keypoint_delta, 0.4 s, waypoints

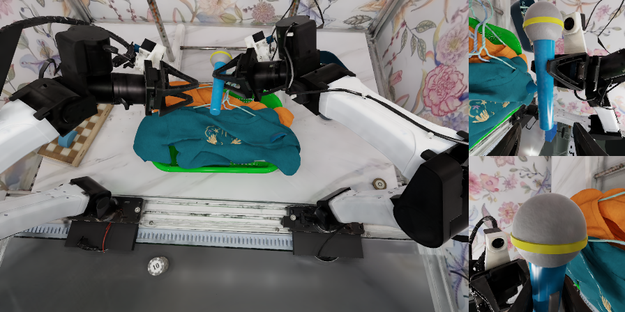R -30 441 377, -90 35 24, 35 93 -3, 29. L -96 417 320, 92 34 20, 35 -94 -2, 56. Camera 700, 0 92 38, 100 0 0

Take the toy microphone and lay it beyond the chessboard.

R500500500505514500495486500 L552521520498504504501496502
